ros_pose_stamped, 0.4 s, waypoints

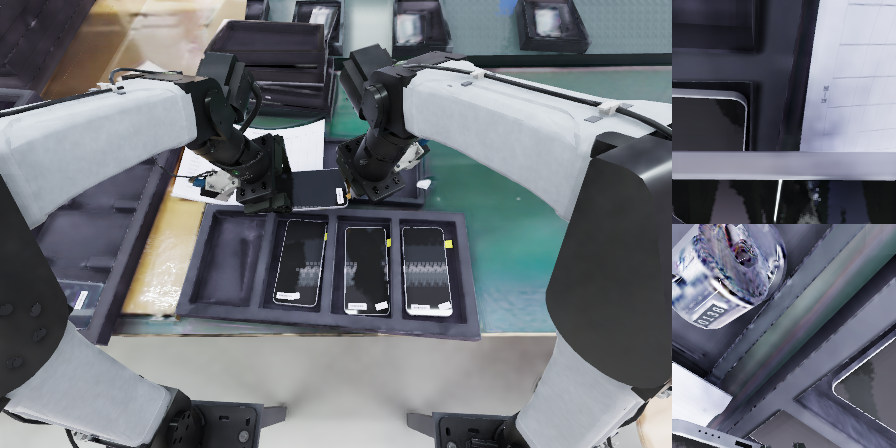R 365 -5 94, 12 26 -96, -81 -54 -24, 11. L 367 116 94, 18 -37 -91, 98 12 14, 76. Camera 50 2 551, 48 4 -88, 4 -100 -3
right_pose: {position: {x: 0.3654, y: -0.0054, z: 0.0936}, orientation: {x: -0.878, y: 0.458, z: 0.008, w: 0.143}}
right_gripper: {position: 0.0108}
left_pose: {position: {x: 0.3668, y: 0.1158, z: 0.0939}, orientation: {x: 0.657, y: 0.724, z: -0.080, w: 0.197}}
left_gripper: {position: 0.0757}

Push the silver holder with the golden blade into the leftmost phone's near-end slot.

right_pose: {position: {x: 0.3662, y: 0.0008, z: 0.0951}, orientation: {x: -0.878, y: 0.453, z: 0.014, w: 0.154}}
right_gripper: {position: 0.0000}
left_pose: {position: {x: 0.3669, y: 0.1157, z: 0.0940}, orientation: {x: 0.657, y: 0.724, z: -0.078, w: 0.196}}
left_gripper: {position: 0.0597}
